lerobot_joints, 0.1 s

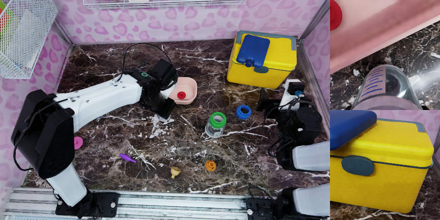R joints -4 91 10 72 0 -2, 359 -331 124, 98 -8 -17, -7 -100 6, 93. L joints -37 108 78 -45 -2 -7, 324 66 70, 21 -11 -97, -50 -87 -1, 56. Camera -4 -8 699, 46 9 -88, 4 -100 -8
{"right_j1.pos": -4.1, "right_j2.pos": 90.9, "right_j3.pos": 10.1, "right_j4.pos": 72.2, "right_j5.pos": 0.4, "right_j6.pos": -2.4, "right_grip.pos": 100, "left_j1.pos": -37.1, "left_j2.pos": 108.3, "left_j3.pos": 77.7, "left_j4.pos": -45.2, "left_j5.pos": -2.4, "left_j6.pos": -6.7, "left_grip.pos": 60}

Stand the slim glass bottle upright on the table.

{"right_j1.pos": -2.9, "right_j2.pos": 86.0, "right_j3.pos": 12.9, "right_j4.pos": 65.5, "right_j5.pos": -4.5, "right_j6.pos": -2.8, "right_grip.pos": 90, "left_j1.pos": -37.1, "left_j2.pos": 107.1, "left_j3.pos": 81.9, "left_j4.pos": -51.0, "left_j5.pos": -2.2, "left_j6.pos": -6.7, "left_grip.pos": 16}
